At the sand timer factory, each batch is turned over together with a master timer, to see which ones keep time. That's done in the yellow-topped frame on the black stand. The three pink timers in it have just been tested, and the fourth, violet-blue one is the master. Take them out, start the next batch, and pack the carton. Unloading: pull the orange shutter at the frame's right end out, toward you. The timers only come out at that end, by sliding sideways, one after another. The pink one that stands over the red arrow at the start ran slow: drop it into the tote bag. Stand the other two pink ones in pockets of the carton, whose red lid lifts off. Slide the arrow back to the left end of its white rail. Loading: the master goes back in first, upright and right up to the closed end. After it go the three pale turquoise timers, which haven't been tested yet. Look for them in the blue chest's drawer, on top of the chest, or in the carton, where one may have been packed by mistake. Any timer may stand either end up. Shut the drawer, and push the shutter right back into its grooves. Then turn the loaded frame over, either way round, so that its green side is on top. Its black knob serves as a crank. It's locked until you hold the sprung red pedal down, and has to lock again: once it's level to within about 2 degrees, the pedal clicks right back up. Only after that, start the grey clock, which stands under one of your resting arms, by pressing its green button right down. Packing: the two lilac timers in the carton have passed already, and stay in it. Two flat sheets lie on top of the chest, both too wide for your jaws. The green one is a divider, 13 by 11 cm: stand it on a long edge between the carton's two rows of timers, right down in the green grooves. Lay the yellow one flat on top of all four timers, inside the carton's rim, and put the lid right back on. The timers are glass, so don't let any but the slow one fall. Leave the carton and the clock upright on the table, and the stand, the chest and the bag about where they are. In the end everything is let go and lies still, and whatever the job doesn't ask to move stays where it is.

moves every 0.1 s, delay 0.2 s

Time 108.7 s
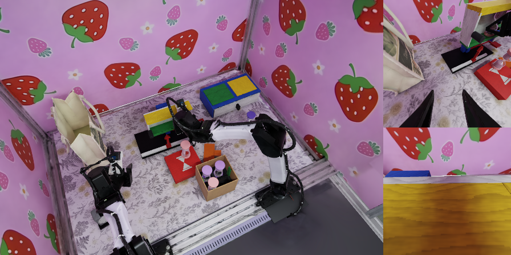C556 R484733422463549579591503541043 L431734362508550586600500491050

R513502499500503497500
R512502499500503498500
R513502499500503498492
R511501500500503498492
R508499501500503498484
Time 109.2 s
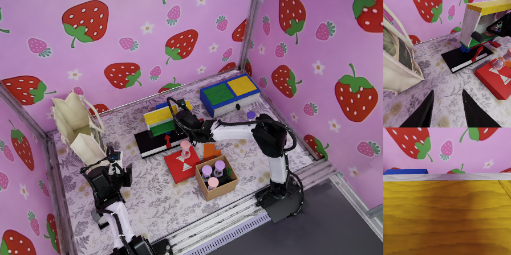C556 R485734422463550579591503541042 L431734362508550586600500491050

R505498502501503499484
R504498502501503500484
R504498502501502500492
R502499501500501500492
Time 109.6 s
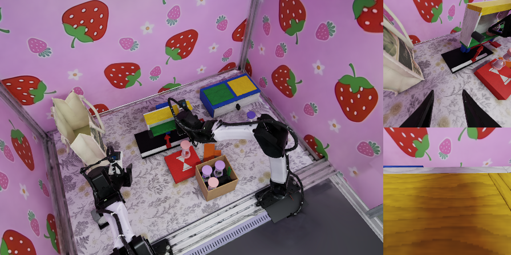C556 R487734422465550579592502540035 L431734362508550586600500491050

R502500502501500499492
R502501503502500498490
R508501506
R513501508501499499490
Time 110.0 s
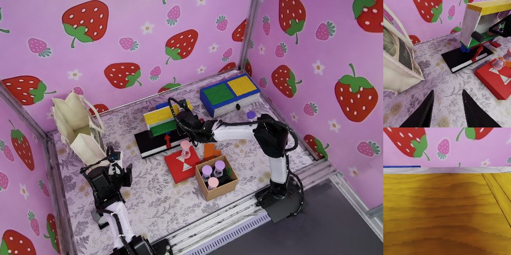C556 R488734422466550580592501539035 L431734362508550586600500491050

R518501510
R519502510
R509501506
R506500505500497501490
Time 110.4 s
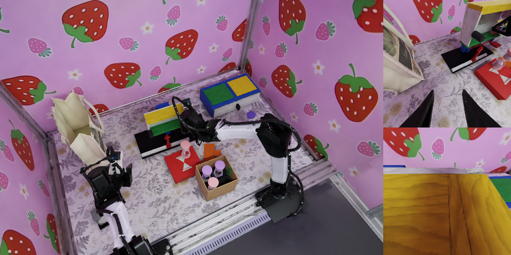C556 R494734424469550581593499536035 L431734362508550586600500491050

R502500504500496501490
R503500504500496502490
R501500504500496502490
R499500503500496502490
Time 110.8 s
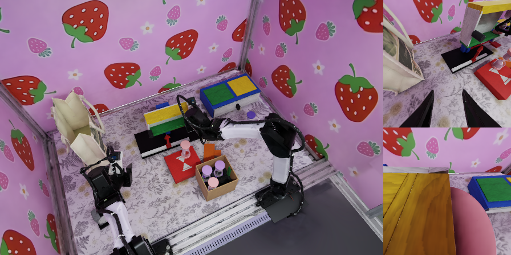C556 R499734426471551581594498535035 L431734362508550586600500491050

R498500502500495502490
R498499502501495502490
R499499503501495502490
R497498503501495503490
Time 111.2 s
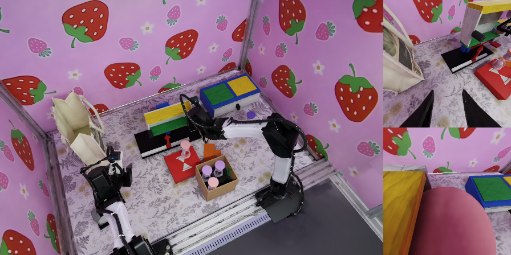C556 R502735427472551581594497535035 L431734362508550586600500491050

R494495503501495504490
R491492502501495505490
R488491501502496505490
R488491501502496505490
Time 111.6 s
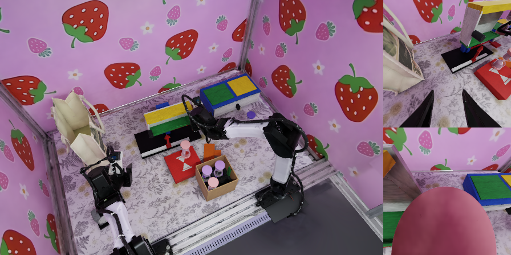C556 R505737428473553580594496535035 L431734362508550586600500491050

R488492501502496505490
R488492501502496505490
R489493500502496504490
R492495500501497503490
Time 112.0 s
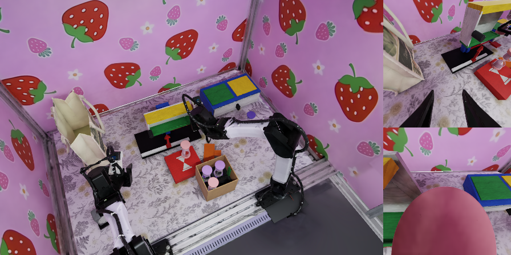C556 R504736428471552580593497536035 L431734362508550586600500491050

R495497500
R497499500
hold
hold
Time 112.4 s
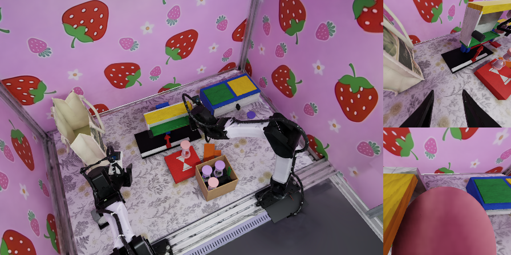C556 R502735428467550580592499538035 L431734362508550586600500491050

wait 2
R512499501500501503490 L512499509504500500500
R525498501499502506490 L525498517509499500500
R538503501500506506490 L536501519510500499500
R542506502500510505490 L537502518510499498500
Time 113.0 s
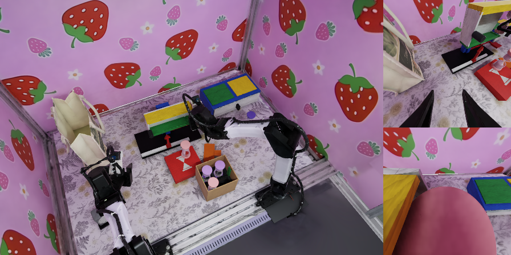C556 R503735428467550580592500539035 L433734363508549587600500491050

R540509502501512504490 L533498517511497499500
R539514502501512503490 L533497517511498499500
R541514503501513502490 L534500516510498499500
R541512504501512503490 L533501516509498498500
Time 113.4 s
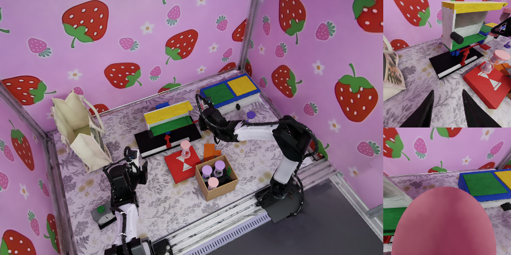C556 R515737428470549582595503532035 L448738367514544589599499485050

R531507504502510503490 L523499513508497499500
R530508503502510503490 L522498513508498499500
R530511502502510503490 L526498513508499499500
R536515502502512503490 L534501513508501498500
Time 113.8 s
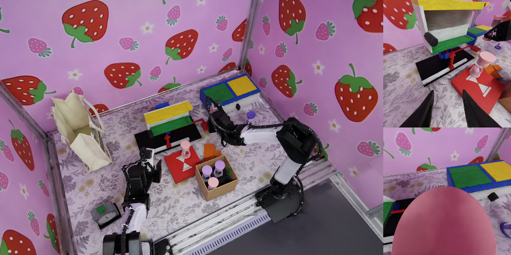C556 R525742428477549584597504524035 L461740371518539590598498481050

R532513502502511503490 L529501510507501498500
R531515502501511502490 L526503510506501499500
R531519500501510501490 L527506511505503499500
R533523499500511500490 L531510511504504500500
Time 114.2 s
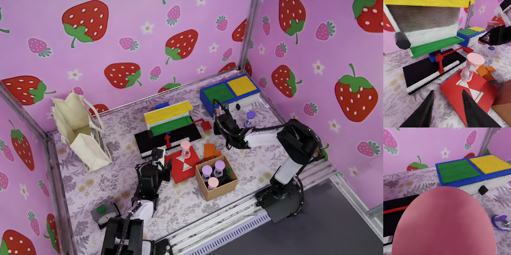C556 R534747428483549586599505516035 L472743374523536590597499476050

R531522498499510500490 L528507510504504499500
R524517499500509500490 L523500511505503499500
R520515500500508500490 L518495513506502499500
R518516499499507499490 L516495512506501499500
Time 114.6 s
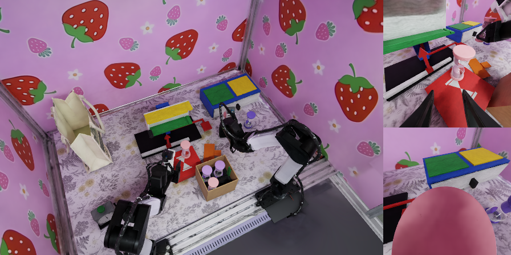C556 R542752427489550586599505510035 L481750375528539588595499470050

R517517499498506498490 L514497509505501499500
R516518498498506497490 L512498508504500499500
R515517497498505497490 L510496508504500499500
R514517497498505497490 L509496508504500499500
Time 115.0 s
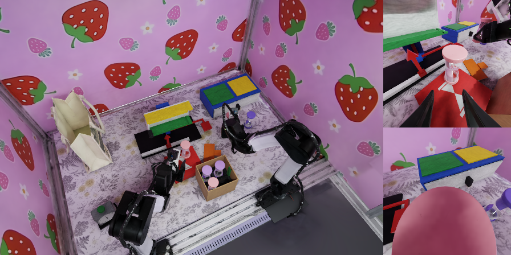C556 R545754427492549587600506506035 L486752377531537587594499467050

R514516497498505497490 L508497507503500499500
R514516498498505498490 L508498506
R515515498498505497490 L508498506
R513514498498505497490 L506497505
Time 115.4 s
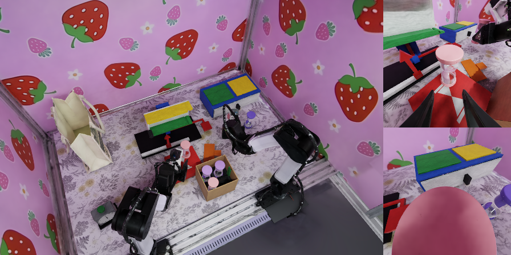C556 R546755427493549587600505505035 L489753378532537587594500465050

R511512498498504498490 L503495505
R510512497498504498490 L501494505
R510512497498504498490 L501494505
R510512497498504497490 L501494504
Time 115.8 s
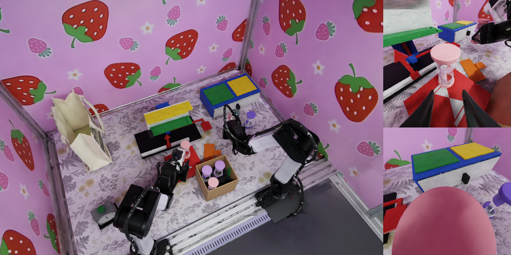C556 R547756427494549587600505504035 L490754378533537587594500465050

R509510498498503497490 L501495504
R506506499499502498490 L501496503
R504503499 L501498502
R502502499
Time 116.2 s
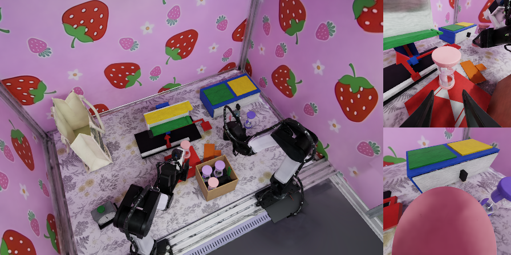C556 R549759426497551586600504502035 L490753379532535588594500466050

hold
hold
hold
R497504502501500502490 L503504512500501500500
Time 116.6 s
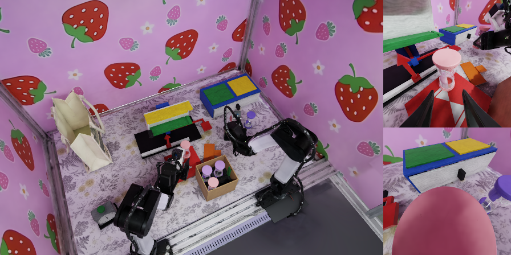C556 R550759426498551586600503501035 L491752379532534588594500466050

R495508504503500504490 L505507524
R496516503502500503490 L508510532
R499519501501500501490 L509511530
R499512501 L505507518
R499504501501500501490 L502504508
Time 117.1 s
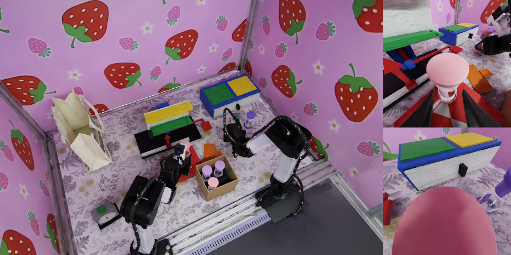C556 R550764426498551586600503500035 L493755387532535588594500466050

hold
hold
R500501499499499500517
R500501499499499500517
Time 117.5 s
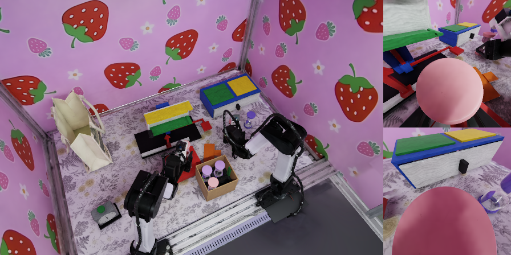C556 R550766426498551586600503500035 L494756390532534588594500466050

R500501499499499500513
hold
R499501499
hold
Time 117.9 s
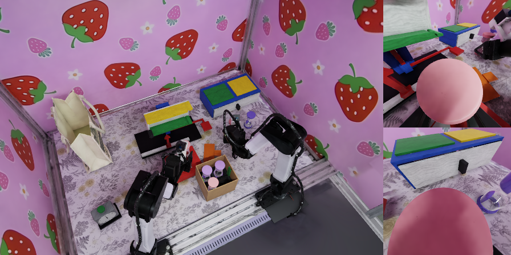C556 R550766427499551586600503500051 L494756390532534588594500466050

L500501499500500501492
L500500499500500501492
L500500499500500501484
L500500499500500501484
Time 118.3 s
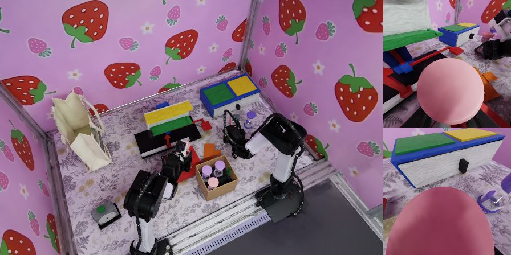C556 R550766426498551586600503500051 L494756390533534588594499466045

L500500499500500501484
L500500499500500500484
L500500499499500500492
L500500499499500500492
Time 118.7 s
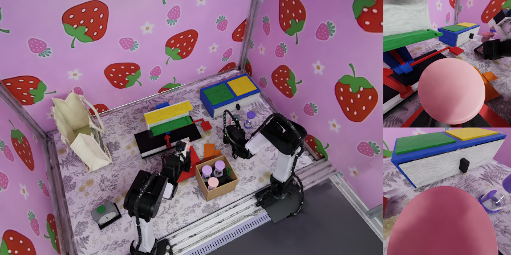C556 R550767426498551586600504501051 L494756390533534588594500465035

R505497486498502498500 L500500499499500500492
R510496472496503496500
R514495464495504494500
R512495460492501495508
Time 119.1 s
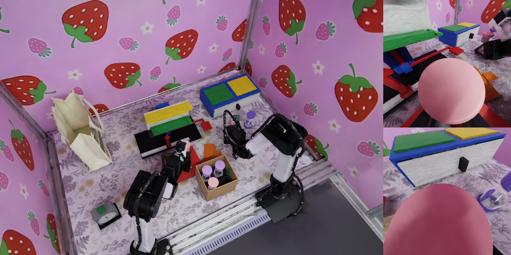C556 R550766425498552585600503500051 L494756390533534588594500465035

R512496460489499495508
R514497461485496496500 L493496495495497501490
R515498463482494497500 L486491492491493502490
R515502468481494497500 L475483488491488502490
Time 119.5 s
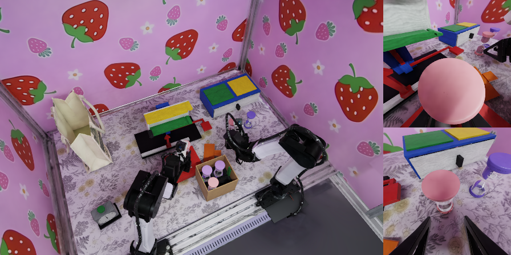C556 R551761414497557582600503502058 L494756390533535588594500465035

R512503471481494496500 L466478486493484501490
R510502475483494497500 L460480485494481500490
R505499483487496498500 L466491487495484500490
R503487485487495500500 L460486484494481500490
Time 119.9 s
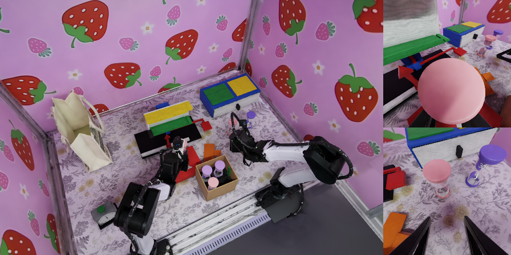C556 R555758405492568573600503508058 L489748387525540588596499473035

R500477485485493501500 L453477480494478500490
R494460496484492501500 L444462478496475500490
R489452505482490500500 L441455478497474499490
R488464515483491496500 L447463483496476499490
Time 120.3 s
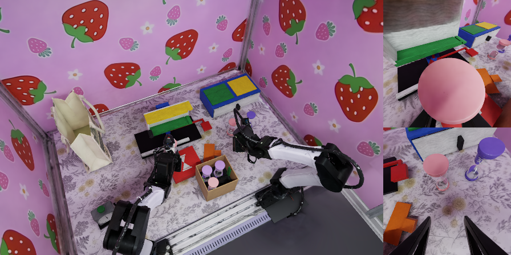C556 R556753402487575564599507511058 L477741382510544589599499489035

R489481518483492493500 L454469487496479499490
R491494518483494491500 L460473489496482499490
R493498512487495493500 L470482492497486499490
R495498512489496495500 L471476494499487499490
